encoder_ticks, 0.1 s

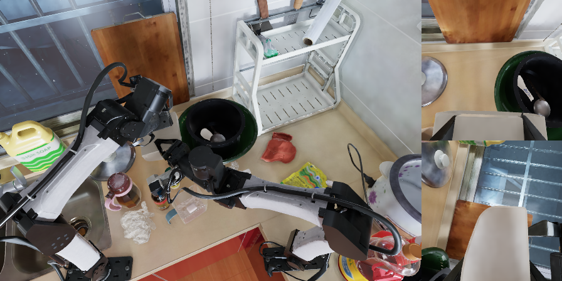R joints 59 83 55 19 12 -96, 270 77 275, 66 73 -15, 0 20 98, 53. L joints -41 96 110 -67 -27 -46, 354 99 312, 70 0 -71, 16 -97 17, 60. Camera -112 -47 875, 55 -2 -83, -5 -100 -1
2721,2993,2671,2266,2182,958,53,1576,3146,3298,1281,1740,1530,60

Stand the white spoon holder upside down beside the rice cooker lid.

2721,2993,2672,2266,2182,958,42,1576,3146,3298,1281,1740,1530,50
